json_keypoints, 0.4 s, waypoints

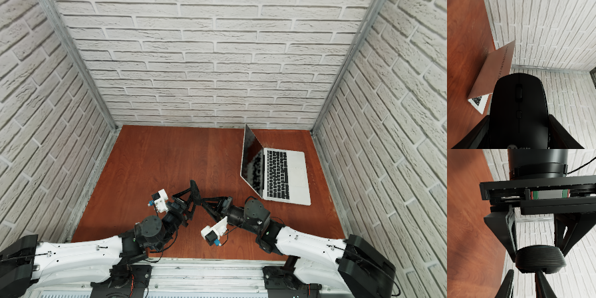R 187 8 209, 41 91 -7, 10 3 99, 21. L 208 50 223, 85 -53 -3, 7 5 100, 58. Camera -122 -45 882, 63 -1 -78, 1 -100 2
{"right": {"points": [138.0, -101.7, 217.3, 184.7, 7.0, 188.6, 189.0, 8.2, 229.3]}, "left": {"points": [106.6, 114.1, 227.0, 211.0, 52.4, 261.7, 205.5, 48.4, 184.3]}}

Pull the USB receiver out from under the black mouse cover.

{"right": {"points": [143.4, -99.7, 225.7, 186.0, 10.1, 194.9, 189.6, 12.5, 235.7]}, "left": {"points": [105.5, 113.3, 222.9, 207.0, 45.9, 250.6, 200.9, 44.1, 181.2]}}
